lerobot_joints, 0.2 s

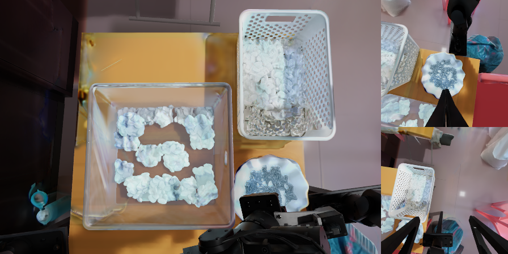R joints -13 76 98 -83 -6 -12, 278 -448 319, 47 1 -88, 1 -100 0, 92. L joints -86 133 129 -51 0 0, 46 -180 160, 6 -56 -83, -100 -8 -2, 1. Camera 165 -30 651, 13 -1 -99, -13 -99 0
{"right_j1.pos": -13.1, "right_j2.pos": 76.4, "right_j3.pos": 98.1, "right_j4.pos": -83.5, "right_j5.pos": -5.9, "right_j6.pos": -12.3, "right_grip.pos": 100, "left_j1.pos": -85.8, "left_j2.pos": 133.1, "left_j3.pos": 128.8, "left_j4.pos": -51.1, "left_j5.pos": -0.4, "left_j6.pos": -0.3, "left_grip.pos": 1}

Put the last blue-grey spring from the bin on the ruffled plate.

{"right_j1.pos": -13.1, "right_j2.pos": 76.4, "right_j3.pos": 98.1, "right_j4.pos": -83.5, "right_j5.pos": -5.9, "right_j6.pos": -12.3, "right_grip.pos": 100, "left_j1.pos": -87.3, "left_j2.pos": 139.9, "left_j3.pos": 137.6, "left_j4.pos": -51.3, "left_j5.pos": -1.7, "left_j6.pos": -3.3, "left_grip.pos": 0}
